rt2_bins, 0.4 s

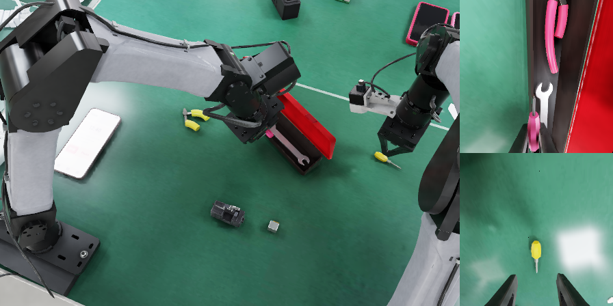R 426 -240 61, -1 0 -100, 97 -22 -1, 42. L 363 7 52, 36 -19 -91, 80 -45 41, 12. Camera -72 -96 696, 47 19 -86, 40 -92 2

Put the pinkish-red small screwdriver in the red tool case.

0 128 128 128 128 128 128 134 129 128 128 128 127 129 255
